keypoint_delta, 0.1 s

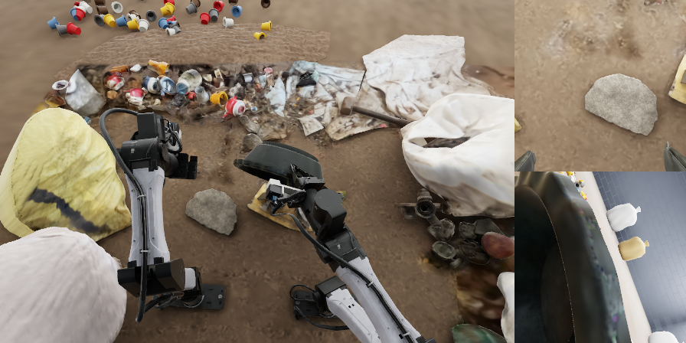R 99 638 438, -34 9 94, 36 -91 22, 20. L -227 659 460, 3 88 47, 100 -1 -6, 92. Camera 964, 0 82 57, 100 0 0

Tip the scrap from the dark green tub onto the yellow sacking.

R504494504530481513514517502 L500500500
